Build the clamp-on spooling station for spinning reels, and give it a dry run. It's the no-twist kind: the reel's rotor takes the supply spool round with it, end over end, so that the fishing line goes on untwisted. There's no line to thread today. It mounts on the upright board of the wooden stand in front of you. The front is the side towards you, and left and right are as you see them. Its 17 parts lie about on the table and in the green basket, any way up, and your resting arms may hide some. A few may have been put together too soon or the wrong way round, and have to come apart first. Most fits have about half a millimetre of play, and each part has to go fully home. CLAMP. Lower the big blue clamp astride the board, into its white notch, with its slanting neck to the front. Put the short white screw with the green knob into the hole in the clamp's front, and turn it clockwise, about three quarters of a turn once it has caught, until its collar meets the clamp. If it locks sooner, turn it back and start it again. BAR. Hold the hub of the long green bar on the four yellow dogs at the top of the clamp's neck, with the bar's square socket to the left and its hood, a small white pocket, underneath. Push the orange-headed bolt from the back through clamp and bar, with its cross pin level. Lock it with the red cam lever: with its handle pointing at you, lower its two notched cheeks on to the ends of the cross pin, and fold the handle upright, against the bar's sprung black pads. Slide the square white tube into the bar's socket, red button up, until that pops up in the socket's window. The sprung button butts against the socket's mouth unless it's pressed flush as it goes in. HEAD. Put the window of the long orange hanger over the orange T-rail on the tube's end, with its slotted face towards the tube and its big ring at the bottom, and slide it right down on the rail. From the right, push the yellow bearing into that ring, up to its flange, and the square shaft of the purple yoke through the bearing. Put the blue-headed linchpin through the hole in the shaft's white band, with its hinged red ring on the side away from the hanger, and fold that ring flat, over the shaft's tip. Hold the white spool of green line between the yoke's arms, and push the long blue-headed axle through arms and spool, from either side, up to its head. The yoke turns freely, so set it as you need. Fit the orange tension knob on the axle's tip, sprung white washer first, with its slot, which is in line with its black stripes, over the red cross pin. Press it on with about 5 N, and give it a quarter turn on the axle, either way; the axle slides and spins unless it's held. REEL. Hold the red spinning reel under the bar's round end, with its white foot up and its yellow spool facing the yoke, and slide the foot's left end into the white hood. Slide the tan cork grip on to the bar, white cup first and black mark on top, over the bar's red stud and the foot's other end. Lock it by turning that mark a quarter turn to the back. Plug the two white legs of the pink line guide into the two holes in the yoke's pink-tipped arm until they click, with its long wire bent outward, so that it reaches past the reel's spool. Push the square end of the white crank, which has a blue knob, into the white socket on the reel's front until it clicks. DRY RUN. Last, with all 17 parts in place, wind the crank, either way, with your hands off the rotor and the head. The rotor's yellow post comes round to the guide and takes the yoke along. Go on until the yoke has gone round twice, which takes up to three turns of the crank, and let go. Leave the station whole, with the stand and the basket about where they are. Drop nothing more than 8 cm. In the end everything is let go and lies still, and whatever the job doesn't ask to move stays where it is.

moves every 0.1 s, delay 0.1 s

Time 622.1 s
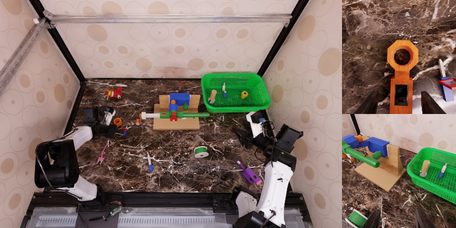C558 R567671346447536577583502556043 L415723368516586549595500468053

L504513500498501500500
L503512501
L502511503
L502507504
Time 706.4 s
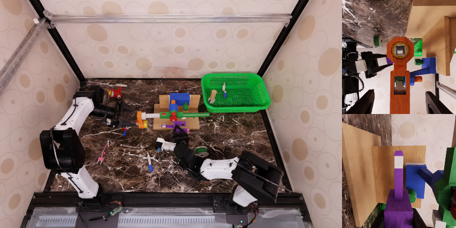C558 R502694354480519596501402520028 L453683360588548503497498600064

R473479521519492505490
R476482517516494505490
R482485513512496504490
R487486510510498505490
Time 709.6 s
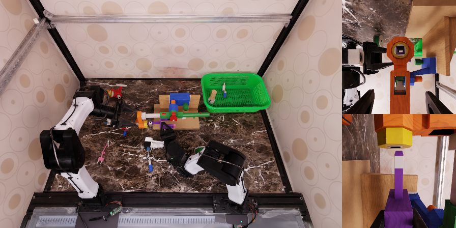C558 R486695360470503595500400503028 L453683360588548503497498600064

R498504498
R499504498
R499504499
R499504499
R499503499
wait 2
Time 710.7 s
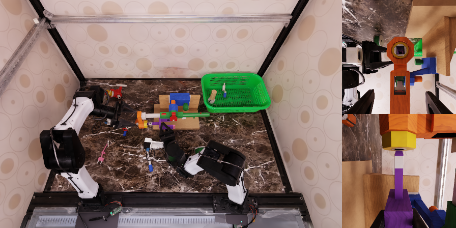C558 R486696359470504595499400504028 L453683360588548503497498600064

R498501500
R497502500
R497502500
R498501500
R498499500
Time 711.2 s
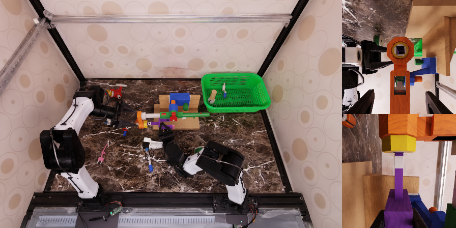C558 R485696359471504596499400504028 L453683360588548503497498600064

hold
hold
hold
hold
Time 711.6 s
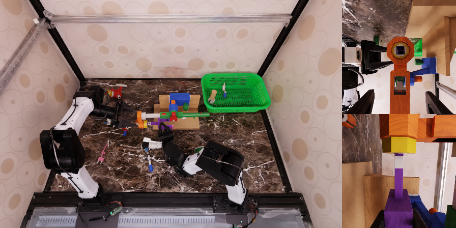C558 R485696359471505596499400504028 L453683360588548503497498600064

R497499499500500500507
R494500499
R491500499
R493501500
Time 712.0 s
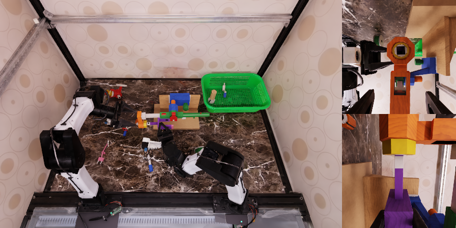C558 R484696359471505596499400504028 L453683360588548503497498600064

R494501500
R494501500499499500500
R492501500
R491501500
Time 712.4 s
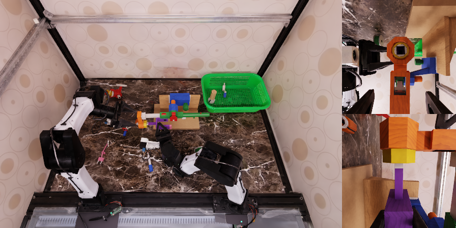C558 R481696359471505595498400505028 L453683360588548503497498600064

R490502499
R492502499
R492501500
R492501500
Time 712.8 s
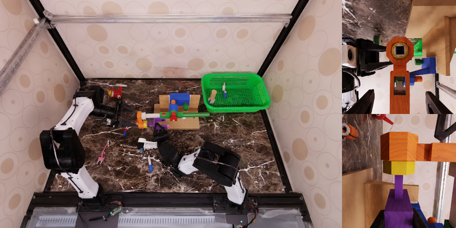C558 R479696359470505595498400505028 L453683360588548503497498600064

R492501500
R492502500
R492502500
R492502500500499501500
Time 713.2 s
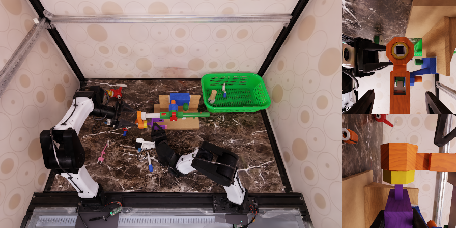C558 R476696359470505595498400505028 L453683360588548503497498600064

R492501500
R492501500
R492501500
R491502499
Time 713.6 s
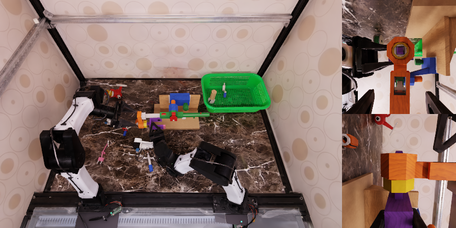C558 R473696359469505595498400505028 L453683360588548503497498600064

R491502499
R492502499
R492501500500499502500
R492501500
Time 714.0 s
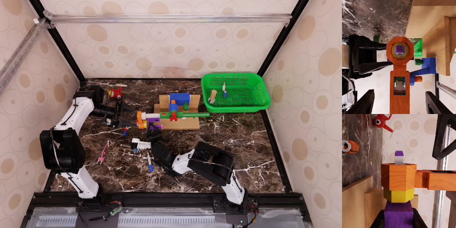C558 R471696359469505595498400505028 L453683360588548503497498600064

R491500500
R492500499
R492501497500497501500
R493502497500496501500
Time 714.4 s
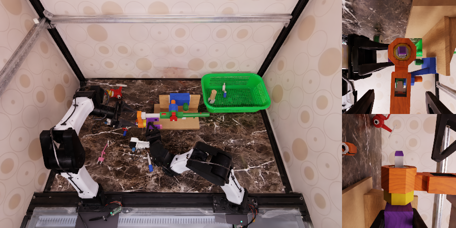C558 R470696359471504595500400504028 L453683360588548503497498600064

R492501496500495501500
R491501496500495501500
R490501495500494501500
R491501496500495501500
R493501496500496501500
R493501496500496501500
R493501496500496501500
R493501496500496501500
R493501496500496500500
R493501497500496500500
R493501497500496500500
R493501497500496500500
R493501497500496500500
R494501497500496500500
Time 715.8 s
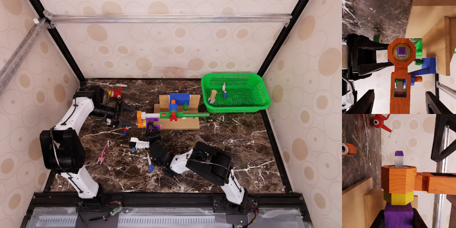C558 R470696359470504595500400504028 L453683360588548503497498600064

R494502497500496499500
R495502497500497499500
R495503498500497498500
R495503498500497498500
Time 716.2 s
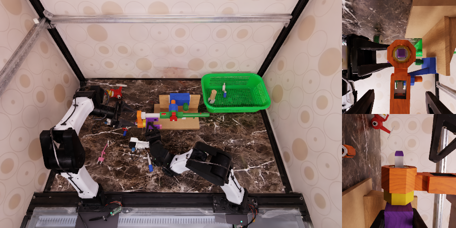C558 R470696359470503595502400504028 L453683360588548503497498600064

R505499503500503500490
R515495508501508502490
R515495507501508502535
R515495507501508502535
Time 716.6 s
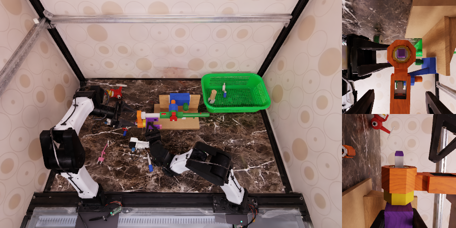C558 R469696359469503595502400504034 L453683360588548503497498600064

R518494507501509502522
R522494508501511503500
R528494503501513503500
R533495497501514503500
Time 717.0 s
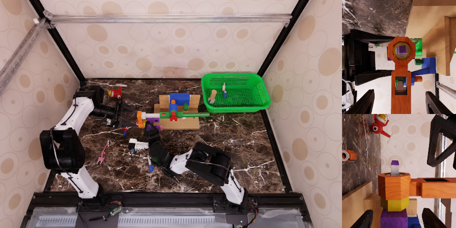C558 R468695358467503594503400504061 L453683360588548503497498600064

R535496493500514502500
R535494492500514502500
R529488496501512503500
R525483499502511504500
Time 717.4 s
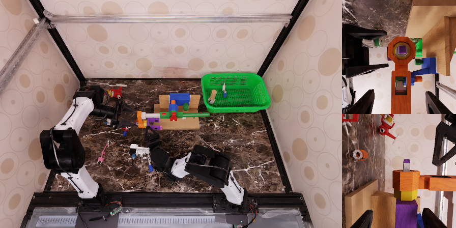C558 R469699352465505593499400505061 L453683360588548503497498600064

R522483502502510504500
R521484504501510504500
R520485504501509503500
R519486504501509503500
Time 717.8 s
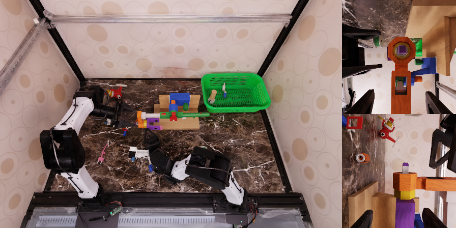C558 R468699350463505593499400505061 L453683360588548503497498600064

R518487503501508502500
R520488505500509502500
R522488507500510502500
R524488509500511502500
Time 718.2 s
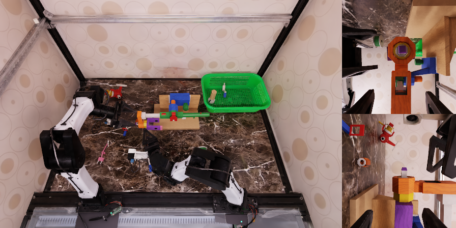C558 R466698348460505592499400505061 L453683360588548503497498600064

R525488510501512502500
R525489510501512502500
R522490510501511502500
R519493509500510501500
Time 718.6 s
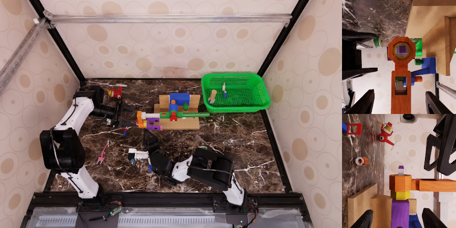C558 R467696348461504592500400505061 L453683360588548503497498600064

R514497507500508501500
R511501506500506500500
R507503504500504499500
R503503502
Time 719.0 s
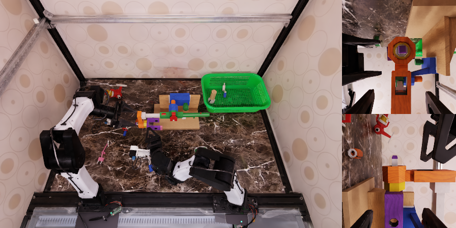C558 R471695349467503594502400504061 L453683360588548503497498600064

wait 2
R498502500
R499501500
R499502500
R498501500
R498501499
R498501499
R498501499
R498501499
R498501499
R498501500
R499501500
L495504492504502504482
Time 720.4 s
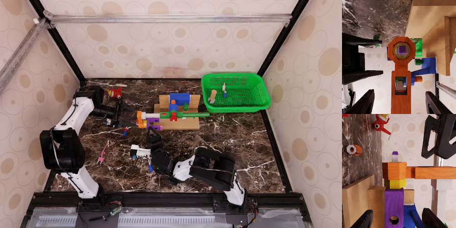C558 R472695350469503595501400504061 L453683360588548503497498600064

L489507485509504508482
L484507481514506511491
L481502481518507512500
L480499480520509513500
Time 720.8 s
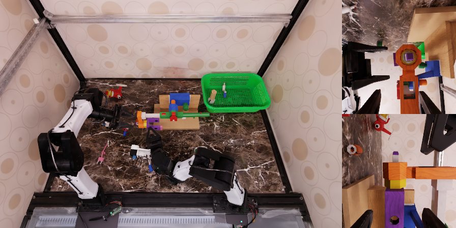C558 R472695350469503595501400504061 L450685356585552504501492600047

L479500478520510514500
L478502475520511515500
L476503473521511516500
L476504472521512516500
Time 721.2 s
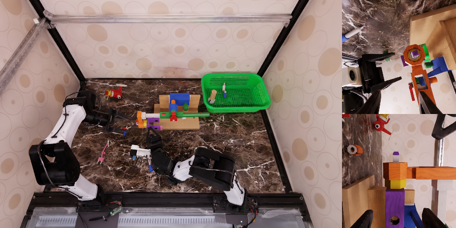C558 R472695350469503595501400504061 L444684350579560508510473596047

L476504471520512517500
L477505472520513517500
L477507471519514518500
L477508471518515518500
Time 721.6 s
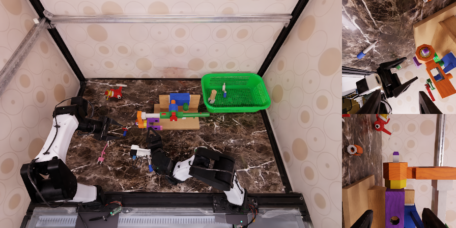C558 R472695350469503595501400504061 L437684342571569514524457587047

L478509470517516519500
L479510470516516519500
L479511469516517519500
L479512469515517520500
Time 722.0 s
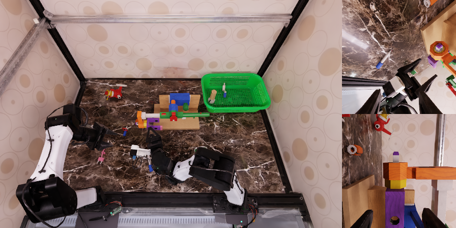C558 R472695350469503595501400504061 L432686333562577518541449575047

L479513469514518520500
L479514470513518520500
L479514471513518521500
L478515476513518522500
